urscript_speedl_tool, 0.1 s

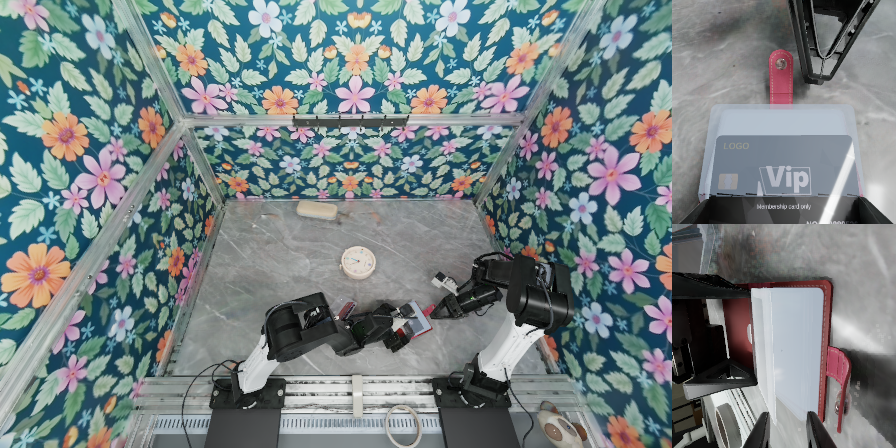R 314 866 315, -79 59 -17, 56 80 23, 23. L 212 889 298, 79 50 36, 41 0 -91, 84. Camera 911, 0 78 62, 100 0 0

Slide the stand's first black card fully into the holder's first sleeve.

speedl(in_tool([-0.006, -0.024, 0.035, 0.00, 0.00, 0.00]), a=5) # right
rq_move(190) # right
speedl(in_tool([0.000, 0.000, 0.000, 0.00, 0.00, 0.00]), a=5) # left
rq_move(84) # left
